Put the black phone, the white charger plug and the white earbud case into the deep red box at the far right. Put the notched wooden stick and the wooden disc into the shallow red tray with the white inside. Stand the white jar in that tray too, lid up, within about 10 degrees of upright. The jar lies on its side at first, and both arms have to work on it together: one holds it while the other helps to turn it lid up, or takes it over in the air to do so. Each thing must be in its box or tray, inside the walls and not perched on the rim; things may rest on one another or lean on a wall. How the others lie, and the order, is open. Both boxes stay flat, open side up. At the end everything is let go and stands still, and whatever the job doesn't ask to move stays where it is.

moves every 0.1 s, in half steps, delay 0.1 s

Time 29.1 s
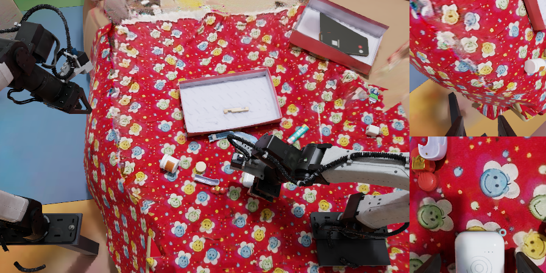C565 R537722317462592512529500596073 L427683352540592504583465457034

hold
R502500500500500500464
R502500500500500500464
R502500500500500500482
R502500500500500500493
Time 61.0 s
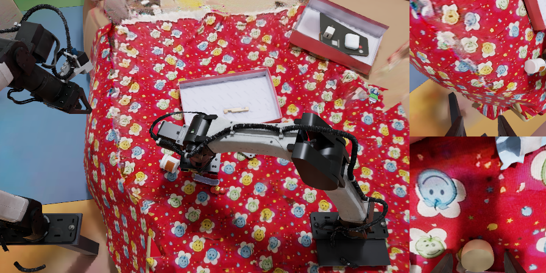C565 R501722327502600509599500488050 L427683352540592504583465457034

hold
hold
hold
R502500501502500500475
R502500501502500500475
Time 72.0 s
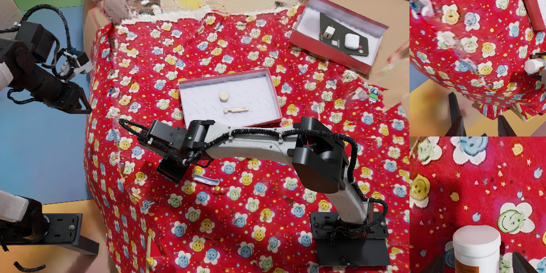C565 R480717328470594515543499590065 L427683352540592504583465457034

R499508496
R501508498
R501508498
R503508497
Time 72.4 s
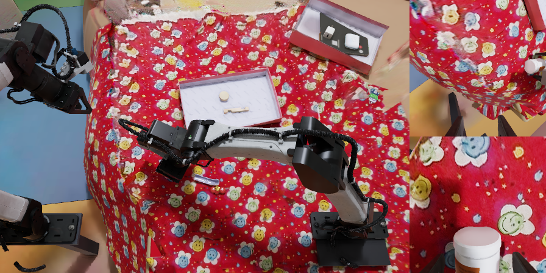C565 R480717328469594515542499591065 L427683352540592504583465457034

R501506498
R501504498
hold
hold
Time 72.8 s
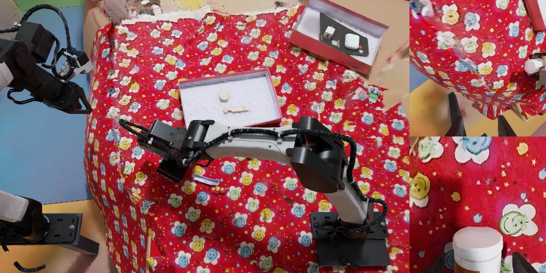C565 R480718327470594514541499591065 L427683352540592504583465457034

hold
R500500500500502500469
R502500500500502500469
R502500500500502500484
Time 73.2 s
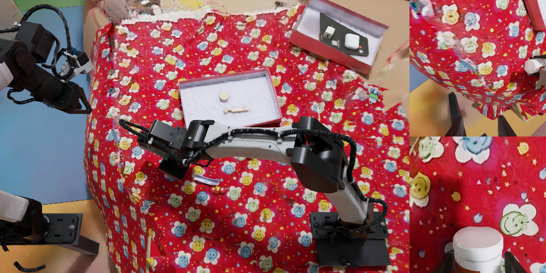C565 R480718327470594514541499591046 L427683352540592504583465457034

R500500500500500500494
R500498500500500500494
R500500500500500500494
R502472500500500500504 L523494501497500497531
R500446500 L546488503494502493531
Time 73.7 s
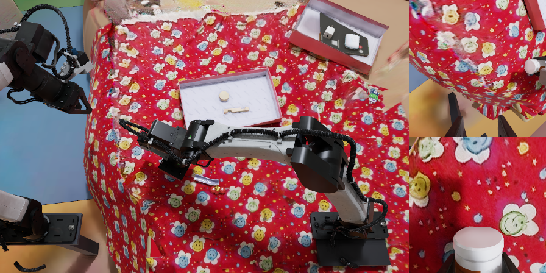C565 R480718327470594514541499591041 L427683352540592504583465457034

R508402515508502517500 L586478508490502486516
R512360532517504535500 L624468511487502479500
R523346560532506564500 L646462510483500473500
R518340584547508590500 L655458510480498470500
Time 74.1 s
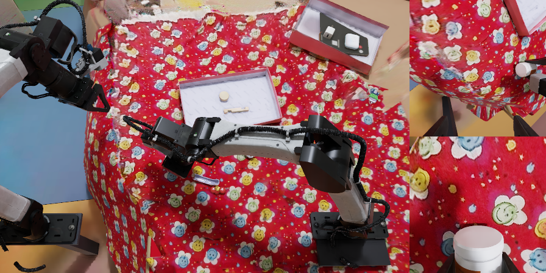C565 R484713329467593516542500591041 L439680353544590499580460456065

R505354598555508606500 L659456511480498468500
R485362607561508615500 L662454514480498468500
R469366592559504605500 L657464511482498469500
R461356577554502596500 L654474506482498469500
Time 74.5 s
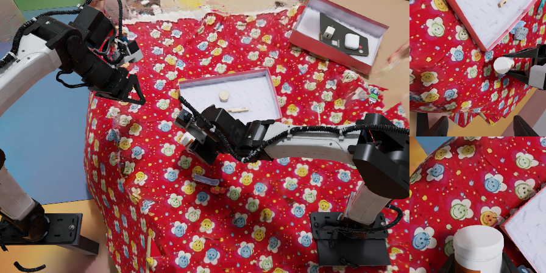C565 R495707341439571535549500587041 L463675354554584490574447458065

R453348551544498578500 L618498496486496477500
R454354530535496559500 L591516492491496482500
R463376515527494543500 L557512496495496487500
R473400509520496530500 L535512502498496490500
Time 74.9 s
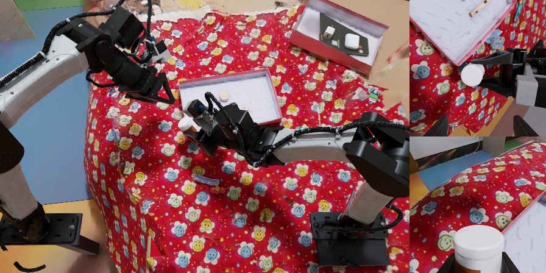C565 R492700348424548544551500586041 L479675353561578486569439462065

R481414505516496525500 L524506504498498492500
R484422504513498521500 L519506502499500494500
R486430503513498519500 L518506500
R490448502510498514500 L518506498
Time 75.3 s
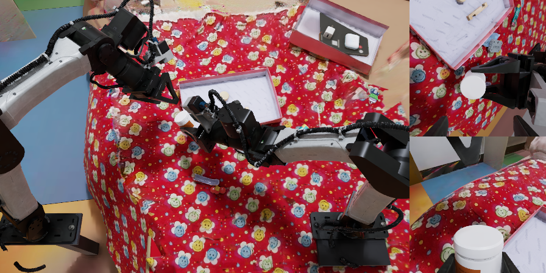C565 R490693349421540546550500587041 L481676354562577487569438463065

R494474501504498507500 L516508498
R496492501 L512508497
L506508499
L502504500
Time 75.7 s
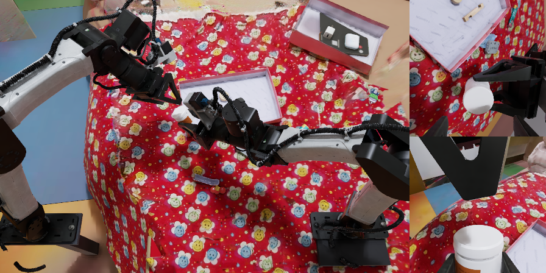C565 R489689349418535546549500587041 L483676353564576486568436463065

hold
hold
hold
L507514496
L517530492
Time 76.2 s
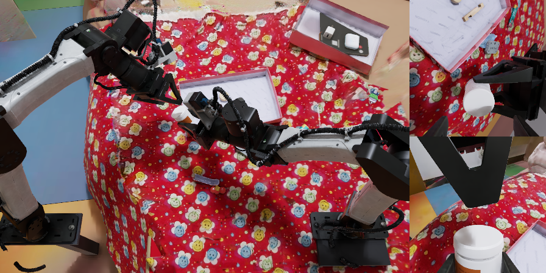C565 R489688349418534546549500587041 L483677353564576486568436463065

R500506500 L525544486
R502508500 L532546486
R502508500 L530534495
R502508500 L524522504506496499500
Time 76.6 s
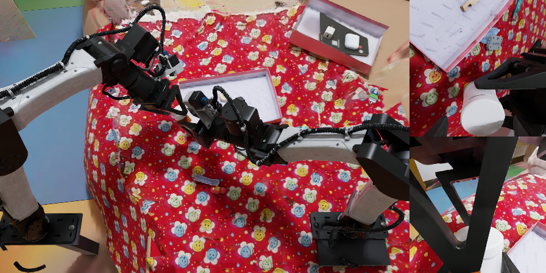C565 R489688349418534546549500587041 L486683350563576483568436464065

R502508500 L513510511506496499500
R502506500 L505504513506496501500
R500504500 L501504512504496501500
L498504511505496503500
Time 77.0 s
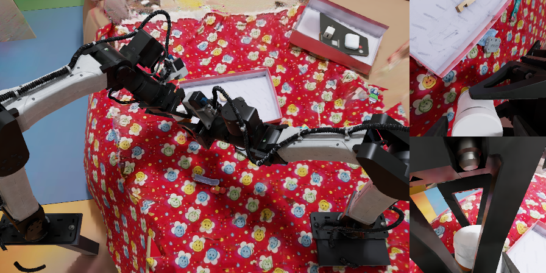C565 R489688349418535546549500587041 L489685349564575483566435464065

L496506509505496503500
L496506509505498503500
L496506507503498503500
L498502507
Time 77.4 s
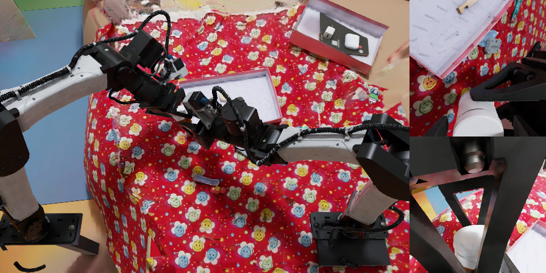C565 R489688349418535546549500587041 L489686349564575484567435464065

L498500507
L499500504
L499498504
L499498502
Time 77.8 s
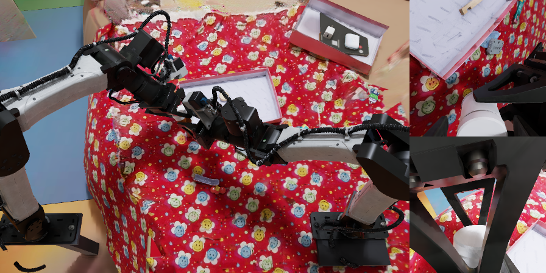C565 R489688349418535546549500587041 L489686350564576485568436464065

L500496502
L500496502
L500496502
L500496502
L500496502
L500496502
L500496500
L500494500
L500496500
L500496500
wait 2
L500498498500500500469
L500498498500500500469
L500498498500500500484
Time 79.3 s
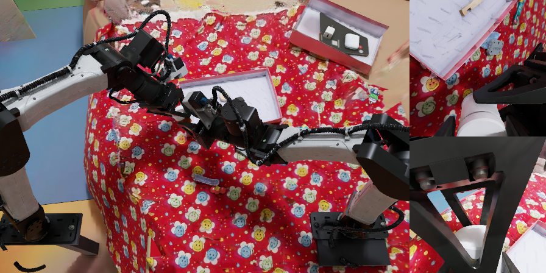C565 R489688349418535546549500587041 L489686350564576485568436464046

L500498498500500500493
L500498498500500500493
L500498500500500500493
R500502500500500500526 L500498500500500500504
R500502500500500500526
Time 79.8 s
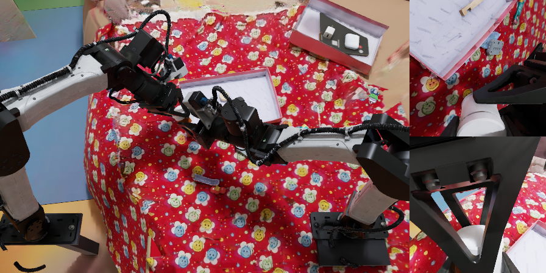C565 R489688349418535546549500587045 L489686350564576485568436464042

R500502500500500500516
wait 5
R520492489
R542484477
R574470457
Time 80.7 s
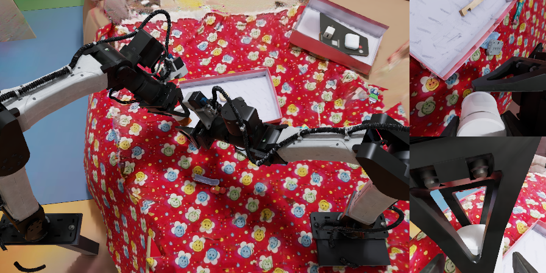C565 R489688349418535546549500587065 L489686350564576485568436464042

R603456442
R627458446497502497500
R642474457494504491500
R658508474487506481500 L509510512511506510500
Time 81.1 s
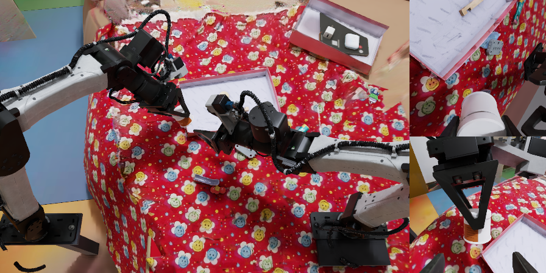C565 R504679342418531547550500587065 L489686350564576485568436464042

R666534480481506472500 L519520526521512518500
R661550477478504468500 L534540547537524532500
R655558470475500467500 L542560554548534546500
R625564463474494469500 L541574560555538555500
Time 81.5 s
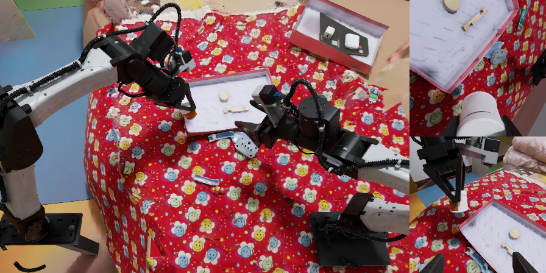C565 R529673344424536554558499581065 L494686356558581491569446453042

R597566460475492473500 L533578560558540560500
R553564456476486479500 L521588559554538563500
R524552457482486486500 L512594559550536562500
R507538463487486491500 L493600539532526554500
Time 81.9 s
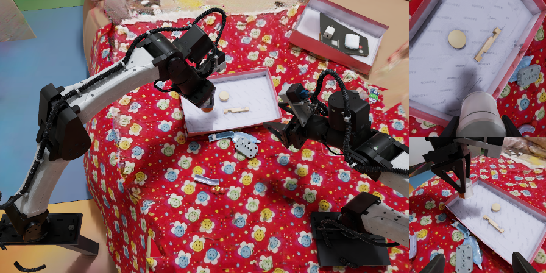C565 R544677344429546553560500580065 L506696366538592507567478429042

R505528470490490494500 L478602520515518546500
R504522474493492496500 L468582504504510534500
R504520476495494497500 L476560502501506522500
R504516483495496497500 L484536500501504514500
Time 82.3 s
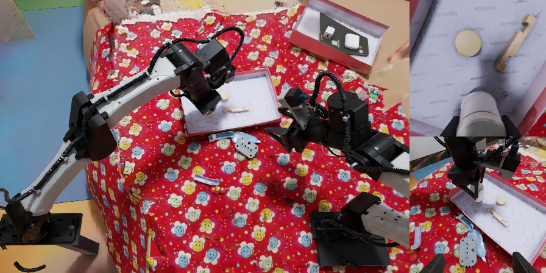C565 R544679342429550550557501582065 L505708370523597513563496422042

R503516487 L487530499501504512500
R501512494 L489530497499502513500
R501508496 L489530497498502511500
L489528497498502511500
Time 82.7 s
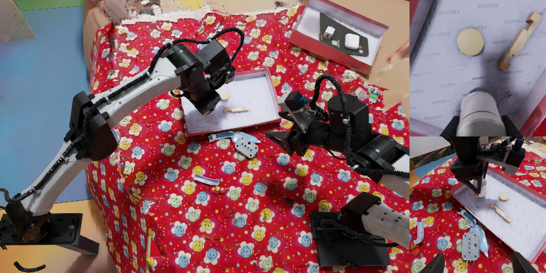C565 R545681340429551548557502582065 L505709370521597513563497422042

L489526497500502510500
L491526496500502508500
L492524494498502509500
L497518495
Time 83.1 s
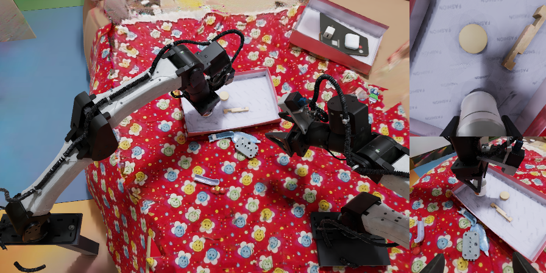C565 R545681340429552548556502582065 L504711370518597513563499422042

L501506498
L504494501
L505488503
L503488503
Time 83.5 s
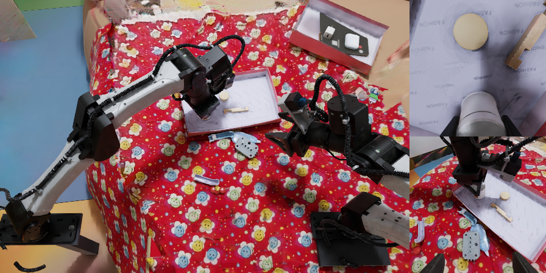C565 R545681340429552548556502583065 L504714370516598512562500421042

L502490501
L500494500
L500496500
L500496500
L500496500
L500496500
L500496500
L500496500
L500496500
L500496500
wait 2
L500496500500500498521
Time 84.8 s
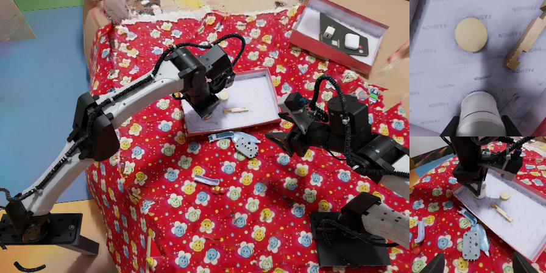C565 R545681340429552548556502583065 L504713370517598513562500421042

L500496500500500498521
L500496500500500500513
hold
L500470500503500495500
